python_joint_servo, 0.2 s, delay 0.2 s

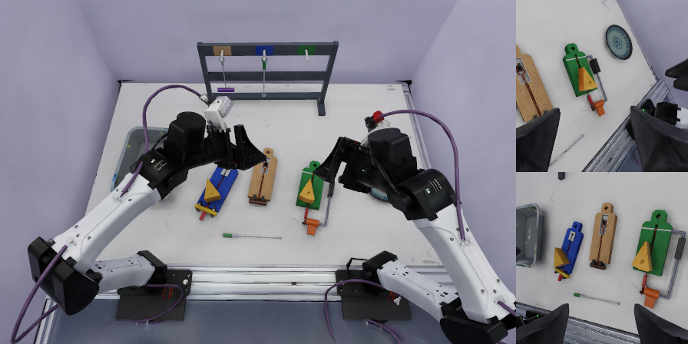R joints 28 53 70 -57 -3 40, 205 -158 279, 64 39 -66, 0 -86 -51, 70. L joints -35 68 64 -21 17 -32, 258 32 277, 52 -75 -41, -47 -65 60, 74. Camera -148 8 966, 46 1 -89, 0 -100 -1
right.servo_j([0.484, 0.925, 1.216, -0.996, -0.048, 0.696])
right.gripper.move(0.070)
left.servo_j([-0.618, 1.187, 1.113, -0.359, 0.305, -0.556])
left.gripper.move(0.074)

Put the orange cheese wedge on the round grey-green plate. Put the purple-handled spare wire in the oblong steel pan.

right.servo_j([0.625, 1.034, 1.092, -0.904, 0.154, 0.611])
left.servo_j([-0.572, 1.244, 0.978, -0.045, 0.101, -0.427])
